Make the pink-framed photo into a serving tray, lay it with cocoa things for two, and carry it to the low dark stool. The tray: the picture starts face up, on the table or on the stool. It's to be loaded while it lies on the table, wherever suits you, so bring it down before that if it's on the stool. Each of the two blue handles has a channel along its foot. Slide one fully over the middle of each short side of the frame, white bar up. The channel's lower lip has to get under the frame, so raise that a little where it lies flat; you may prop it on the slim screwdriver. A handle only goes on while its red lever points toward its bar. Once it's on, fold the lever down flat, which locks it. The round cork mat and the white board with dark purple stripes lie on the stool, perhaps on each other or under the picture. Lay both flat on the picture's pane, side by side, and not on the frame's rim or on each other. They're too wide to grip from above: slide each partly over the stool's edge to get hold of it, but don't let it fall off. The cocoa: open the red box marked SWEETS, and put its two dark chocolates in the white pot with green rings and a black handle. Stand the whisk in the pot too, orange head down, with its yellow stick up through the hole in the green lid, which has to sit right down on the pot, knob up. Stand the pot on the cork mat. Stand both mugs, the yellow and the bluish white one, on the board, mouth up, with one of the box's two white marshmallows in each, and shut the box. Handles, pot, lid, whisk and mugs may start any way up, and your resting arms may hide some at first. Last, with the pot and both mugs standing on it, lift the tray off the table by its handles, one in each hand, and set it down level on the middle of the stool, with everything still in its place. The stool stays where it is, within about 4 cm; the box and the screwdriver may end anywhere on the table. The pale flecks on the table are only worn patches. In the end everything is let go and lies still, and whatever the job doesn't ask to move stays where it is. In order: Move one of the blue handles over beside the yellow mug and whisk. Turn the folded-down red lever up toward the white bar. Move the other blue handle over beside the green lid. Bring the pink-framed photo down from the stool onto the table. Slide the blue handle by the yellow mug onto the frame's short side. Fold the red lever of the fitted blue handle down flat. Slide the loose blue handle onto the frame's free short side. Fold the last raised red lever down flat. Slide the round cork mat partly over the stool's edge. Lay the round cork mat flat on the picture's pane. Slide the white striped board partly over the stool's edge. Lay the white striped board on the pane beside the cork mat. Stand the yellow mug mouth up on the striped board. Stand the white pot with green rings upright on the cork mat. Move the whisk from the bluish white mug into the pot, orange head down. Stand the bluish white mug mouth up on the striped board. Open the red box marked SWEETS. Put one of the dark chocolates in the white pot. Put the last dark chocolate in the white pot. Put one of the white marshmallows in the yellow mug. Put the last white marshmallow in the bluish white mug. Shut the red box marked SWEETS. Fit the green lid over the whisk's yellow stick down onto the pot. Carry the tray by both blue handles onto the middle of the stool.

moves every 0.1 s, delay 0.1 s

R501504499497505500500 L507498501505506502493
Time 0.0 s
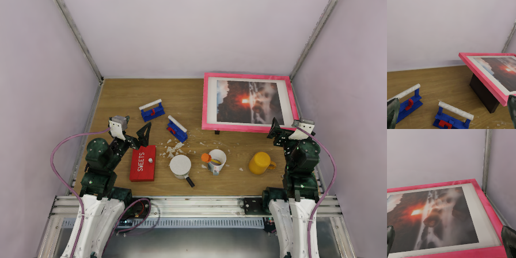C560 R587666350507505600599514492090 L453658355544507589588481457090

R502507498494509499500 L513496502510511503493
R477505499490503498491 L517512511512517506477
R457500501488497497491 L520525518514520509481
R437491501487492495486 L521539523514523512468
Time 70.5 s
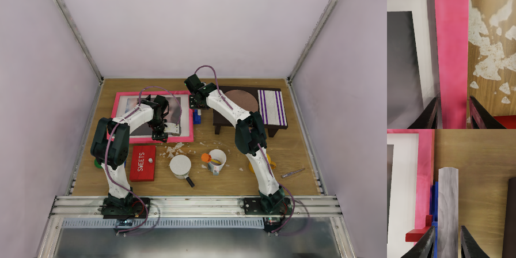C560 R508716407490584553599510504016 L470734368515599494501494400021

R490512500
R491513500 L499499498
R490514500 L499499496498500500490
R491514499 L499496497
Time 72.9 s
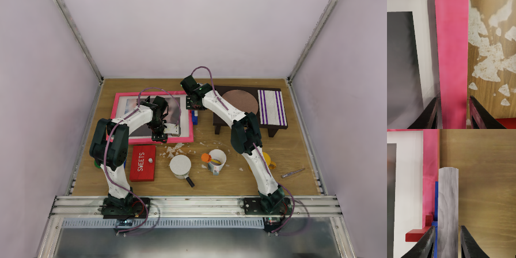C560 R503719408490585552599511503016 L470735368516599495502495400021

R485502497500498501490 L500502501
R487502497 L499502501
R492502496 L500502501
R494501496 L500502501
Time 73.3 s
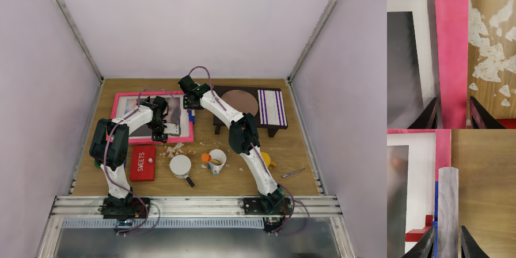C560 R500719408487584552599513504016 L470735368516599495502495400021

R494501496 L499502501
R493501497501499500490 L500502503502501501490
R493500498502499501490 L501503504
R493500497503499501490 L501504504504501500490
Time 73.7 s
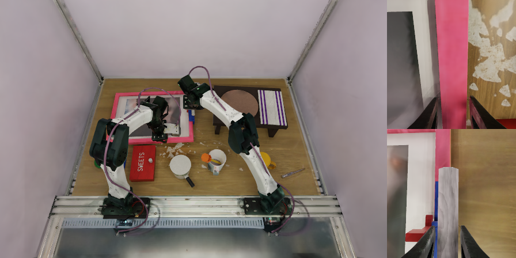C560 R500719409487585552599512504016 L470735368516599495502495400021

R493501497504499501490 L500506504504501500490
R494502495504499500490 L500507502504501500490
R495503494 L500506500504501500490
R496503493 L500505499503501501490
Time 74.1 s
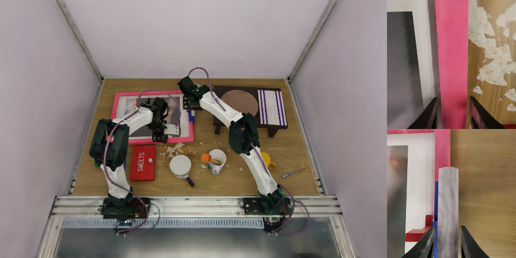C560 R500719409488583555599511504016 L470737369517599498503498400021

R496503493 L499504498
R496503493 L499502498
R496503493 L499502498
R496503493 L499502498
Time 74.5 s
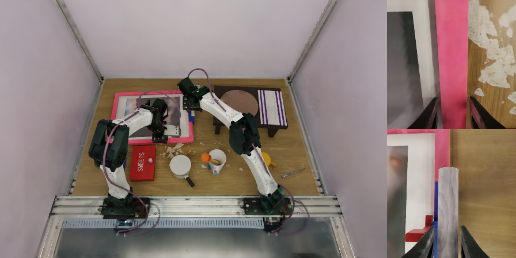C560 R500719409488582556599512504016 L470737369517599500503499400021

R496503493 L499502498
R496503493 L499502498
R496503494 L499502498
R496504494 L499502498
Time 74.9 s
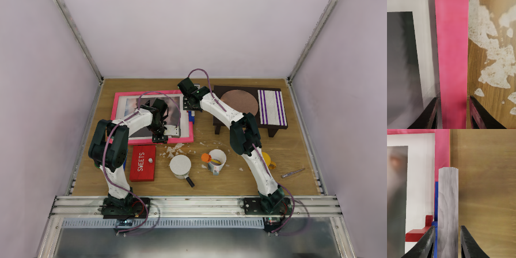C560 R500719408488582556599512504016 L470737369517599500503500400021

R496504494 L499501499
R496504494 L499501499
R496504495 L499501499
R496504495
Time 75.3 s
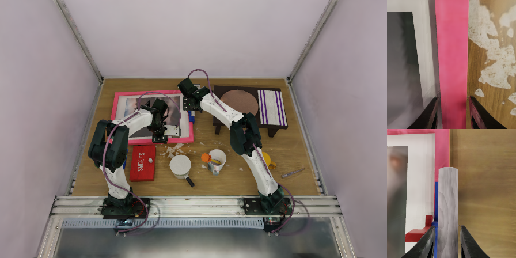C560 R500719408488581557599512504016 L470737369517599501503500400021

R496504495
R497504495
R497504495
R497504495
R497504495
R497504495
R497504495
R497503495
R497503496
R497504496
R497503496
R497503496
R498503496
R498503496
R498503496
R498503496
R498503496
R499503497
R500503498
R501504499499500499490
R501504499
R501504499
R501504499
R501504499
R501504499
R501504499499500499519
R501504500499500499519
R502504500499500499516
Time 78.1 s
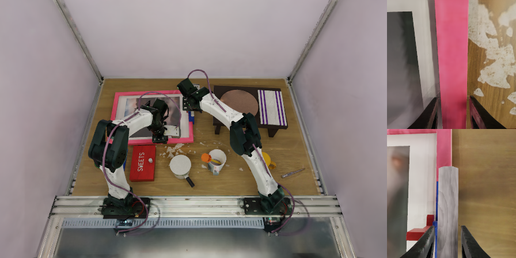C560 R498720407487582556599513505025 L470737368516599500502500400021

R511499510502501498500
R513496513503502498500
R512494514504502498500
R512494514504502499500
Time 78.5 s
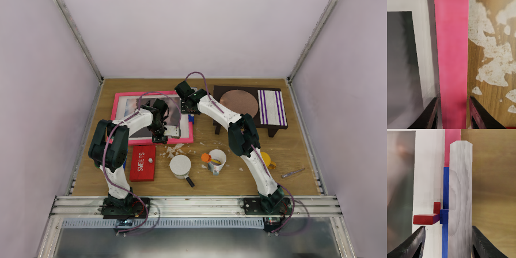C560 R496722404486584553599513505034 L469737368515599500502499400020

R510493513504501499500
R508492511504501499500 L501500501
R508490509504502499500 L501500500500500499514
R508489505503503498500 L501499500
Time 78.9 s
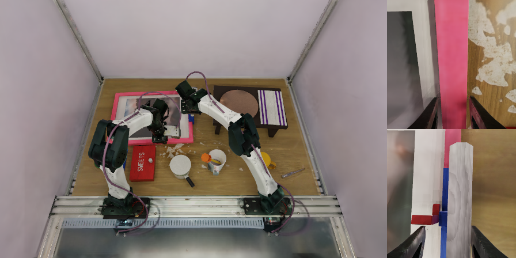C560 R497722405486584553599513507034 L469737368515599500501499400021

R508485500503503498500 L500498498499499499517
R507480496503502498500 L497497495497497500506
R507473493503502498500 L494490492495496501509
R507466489503502498500 L493482490494495501506
